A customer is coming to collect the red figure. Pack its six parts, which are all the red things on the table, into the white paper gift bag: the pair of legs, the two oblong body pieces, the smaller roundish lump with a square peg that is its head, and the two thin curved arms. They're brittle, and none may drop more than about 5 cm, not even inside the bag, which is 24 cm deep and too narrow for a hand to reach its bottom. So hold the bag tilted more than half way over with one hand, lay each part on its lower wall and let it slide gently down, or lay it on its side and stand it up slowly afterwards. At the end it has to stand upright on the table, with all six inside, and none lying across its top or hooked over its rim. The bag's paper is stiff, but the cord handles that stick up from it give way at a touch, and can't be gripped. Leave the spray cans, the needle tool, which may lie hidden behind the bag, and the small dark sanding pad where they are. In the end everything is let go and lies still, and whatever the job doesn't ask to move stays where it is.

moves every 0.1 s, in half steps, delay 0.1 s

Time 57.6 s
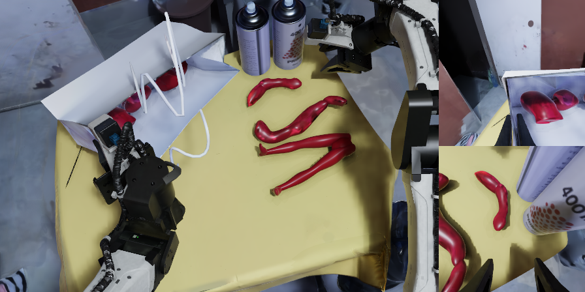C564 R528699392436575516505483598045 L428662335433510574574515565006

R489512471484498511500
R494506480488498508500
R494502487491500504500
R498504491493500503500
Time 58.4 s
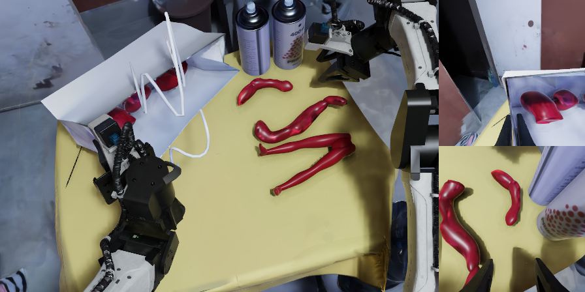C564 R527701388431572509504492600045 L428662335433510574574515565006

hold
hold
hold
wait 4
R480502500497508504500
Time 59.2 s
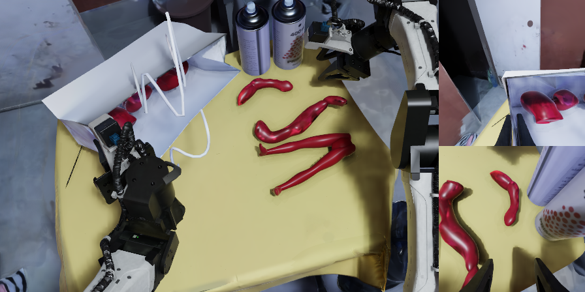C564 R527700389431572509504492600045 L428662335434510574575515565006

R464504499497512506500
R461500501497512506500
R455470512504516509500
R449440523514520511500
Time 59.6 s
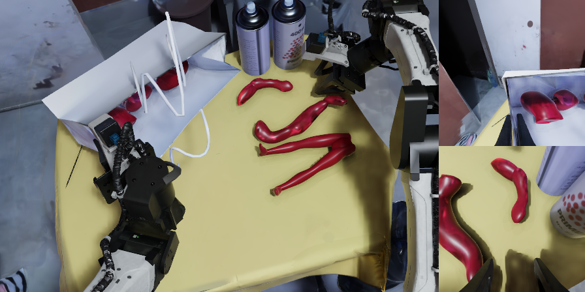C564 R525709386431572505510502600045 L428662335434510574575515565006

R450438517512520512500
R455440520512520511500
R467442524515514509500
R472446519512516511500
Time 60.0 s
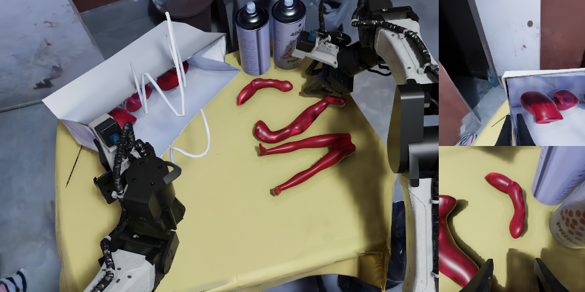C564 R520708386430570510519504598045 L428662335434510574575515565006

R471448515510518512500
R467448512508522514500
R466442516512518512500
R468440518511524516500
